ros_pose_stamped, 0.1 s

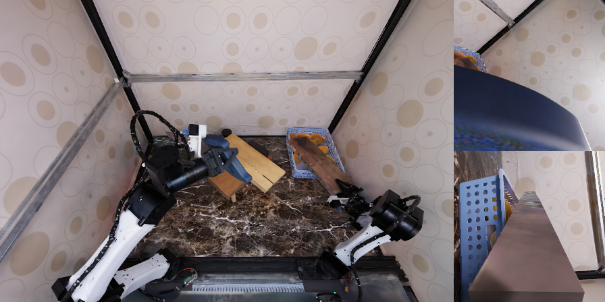R 326 -438 123, 89 45 -2, 8 -10 99, 19. L 217 61 483, 52 -86 -1, -52 -33 79, 28. Camera -121 74 891, 65 0 -76, -1 -100 -1
right_pose: {position: {x: 0.3259, y: -0.4385, z: 0.1227}, orientation: {x: 0.414, y: 0.583, z: 0.617, w: 0.330}}
right_gripper: {position: 0.0189}
left_pose: {position: {x: 0.2167, y: 0.0611, z: 0.4833}, orientation: {x: 0.711, y: -0.041, z: 0.398, w: 0.578}}
left_gripper: {position: 0.0284}

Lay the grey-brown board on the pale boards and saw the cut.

right_pose: {position: {x: 0.3268, y: -0.4387, z: 0.1584}, orientation: {x: 0.375, y: 0.595, z: 0.607, w: 0.370}}
right_gripper: {position: 0.0000}
left_gripper: {position: 0.0000}
